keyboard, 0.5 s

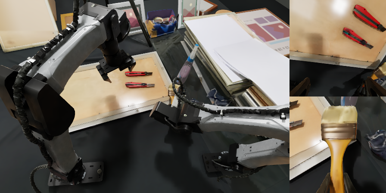R 157 561 247, 12 75 64, 97 3 -22, 22. L -83 440 341, 9 99 5, 84 -10 53, 92. Camera 635, 4 88 48, 100 -5 0

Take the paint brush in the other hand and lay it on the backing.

R> a68 r7 w2 i1 q19 l1 x22
